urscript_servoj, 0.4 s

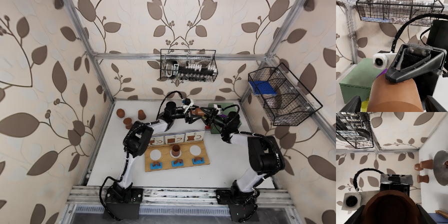R joints 4 99 45 56 -51 94, 421 -139 233, 56 83 4, -2 5 -100, 59. L joints -33 126 86 45 51 -8, 420 -121 233, 11 -99 3, -99 -11 8, 76. Camera -124 55 898, 63 1 -77, 1 -100 -1
servoj([0.0714, 1.7280, 0.7925, 0.9778, -0.8945, 1.6414]) # right
rq_move(94) # right
servoj([-0.5732, 2.2056, 1.5005, 0.7783, 0.8836, -0.1316]) # left
rq_move(47) # left

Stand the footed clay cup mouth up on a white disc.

servoj([0.0806, 1.6892, 0.7760, 0.9083, -0.8778, 1.5954]) # right
rq_move(113) # right
servoj([-0.5065, 2.1082, 1.3484, 0.8479, 0.9348, -0.1199]) # left
rq_move(42) # left
